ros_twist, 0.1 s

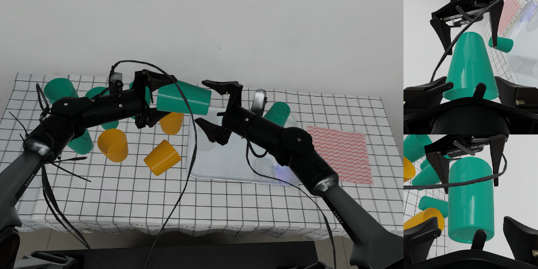R 362 -24 302, 58 77 -28, 54 -10 84, 90. L 376 62 303, 50 -83 -24, -33 8 -94, 79. Camera 5 10 838, 45 -5 -89, 4 -100 8

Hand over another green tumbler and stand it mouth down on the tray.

right_twist: {linear: {x: 0.004, y: 0.008, z: 0.005}, angular: {x: -0.02, y: -0.02, z: 0.00}}
right_gripper: {position: 0.050}
left_twist: {linear: {x: 0.000, y: 0.000, z: 0.000}, angular: {x: 0.00, y: 0.00, z: 0.00}}
left_gripper: {position: 0.038}
